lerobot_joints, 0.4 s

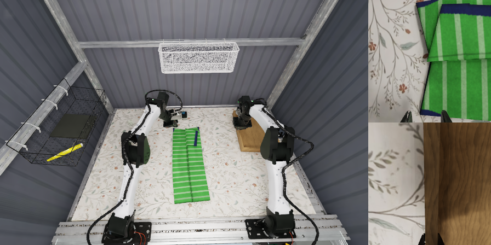R joints 2 142 127 -65 1 5, 521 -291 30, 17 -1 -98, -6 -100 0, 8. L joints -14 148 143 -67 25 75, 529 99 79, 17 -48 -86, -98 0 -20, 28. Camera -54 60 794, 64 -1 -77, -2 -100 -1
{"right_j1.pos": 2.3, "right_j2.pos": 142.1, "right_j3.pos": 127.0, "right_j4.pos": -65.2, "right_j5.pos": 1.3, "right_j6.pos": 5.1, "right_grip.pos": 9, "left_j1.pos": -14.2, "left_j2.pos": 148.1, "left_j3.pos": 143.4, "left_j4.pos": -67.3, "left_j5.pos": 25.2, "left_j6.pos": 75.1, "left_grip.pos": 30}

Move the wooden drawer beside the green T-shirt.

{"right_j1.pos": 2.3, "right_j2.pos": 142.1, "right_j3.pos": 127.0, "right_j4.pos": -65.2, "right_j5.pos": 1.3, "right_j6.pos": 5.1, "right_grip.pos": 0, "left_j1.pos": -14.5, "left_j2.pos": 150.4, "left_j3.pos": 146.7, "left_j4.pos": -70.6, "left_j5.pos": 21.0, "left_j6.pos": 83.9, "left_grip.pos": 30}
